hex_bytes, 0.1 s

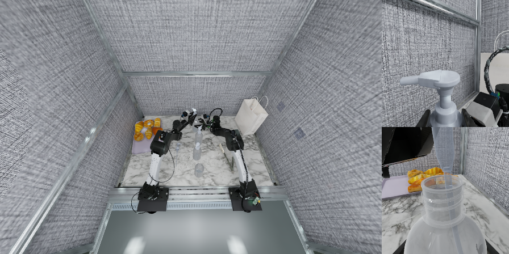R 49 796 673, -99 1 17, 17 2 99, 65. L 29 674 668, 73 -30 61, 65 5 -75, 29. Camera 905, 0 79 62, 100 0 0

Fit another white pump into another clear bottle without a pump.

8008008008008008005987E78037F980380E7FCCE9
